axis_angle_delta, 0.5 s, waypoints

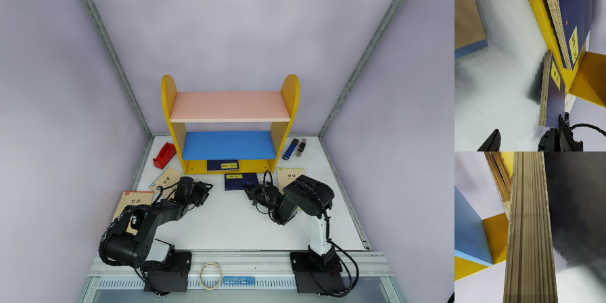R 334 -37 47, 69 67 -29, -36 -3 -93, 10. L 302 151 74, 60 -55 -58, 45 -38 81, 49. Camera -126 65 894, 64 -1 -77, 0 -100 1

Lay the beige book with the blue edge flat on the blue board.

right position: -1.8 0.0 1.4; rotation: 0.96 -0.25 0.15 2.3; gripper: 0.0
left position: 2.1 6.5 0.1; rotation: -0.21 0.84 -0.50 0.6; gripper: 5.0
